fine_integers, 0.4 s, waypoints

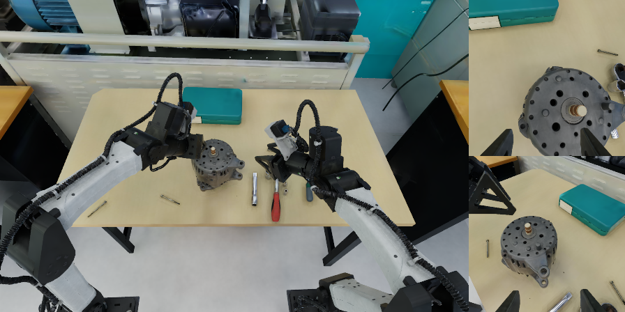R 341 -149 243, 62 65 -44, 72 -69 0, 51. L 410 48 199, 57 -37 -74, -34 -92 20, 56. Camera -82 -37 844, 57 -4 -82, -4 -100 2
34138,-14887,24296,-21693,-9262,-13532,5114,41038,4811,19865,26505,-3709,9400,5638

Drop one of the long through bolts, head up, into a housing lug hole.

35954,-15553,23789,-22379,-9566,-13206,2674,41038,4811,19865,26505,-3709,9400,5530
